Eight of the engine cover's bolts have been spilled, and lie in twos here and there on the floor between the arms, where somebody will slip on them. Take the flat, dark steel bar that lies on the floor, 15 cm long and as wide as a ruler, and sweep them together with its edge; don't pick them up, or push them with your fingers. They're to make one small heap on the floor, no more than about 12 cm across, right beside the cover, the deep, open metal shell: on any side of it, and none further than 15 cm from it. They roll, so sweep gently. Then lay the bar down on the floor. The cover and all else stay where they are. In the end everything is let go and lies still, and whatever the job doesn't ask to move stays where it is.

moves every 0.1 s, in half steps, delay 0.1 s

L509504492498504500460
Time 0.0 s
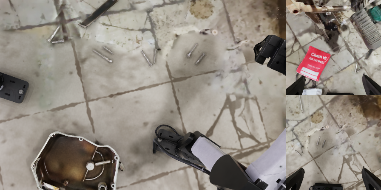C578 R605643292512590542594503467092 L436641351515587547595500470092

L517506484496506501460
L538514459491516504480
L556522439485524505500
L575530421482532510500
L586536412482536512500
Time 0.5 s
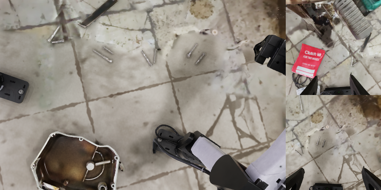C578 R605643292512590542594503467092 L444644344519591537591498459050

L590554415481534514500
L588568424481530516500
L582588446481522518500
L582598464483518518500
L577616488484510520500
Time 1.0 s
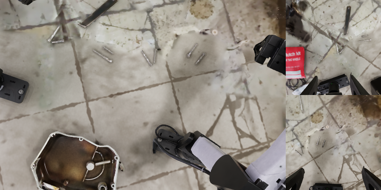C578 R605643292512590542594503467092 L466660326517597516574498432050

L573624499486508519500
L564628513489504517500
L557630518489502517500
L552630524489502517500
L552632524489502517500
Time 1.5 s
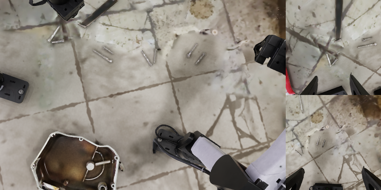C578 R605643292512590542594503467092 L481684328509599506570498429050

L547620521491502514500
L542608516492502512500
L531576510496502509500
L522552506497502507500
L515524503
